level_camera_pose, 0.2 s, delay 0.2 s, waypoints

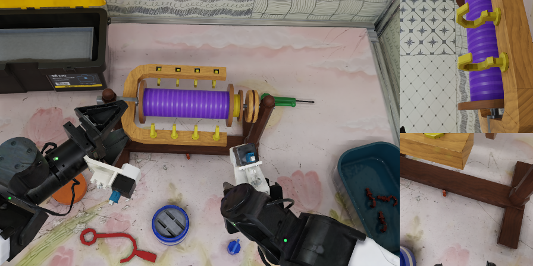R 98 676 216, -23 69 69, 95 2 30, 30. L -111 603 307, 72 5 70, -3 100 -4, 87. Camera 843, 4 90 43, 100 -4 0
R524669304477569569595502530030 L472651327572505570497600496087

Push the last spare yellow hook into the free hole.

R519675307468559574592502538030 L472646327572502570498600498088
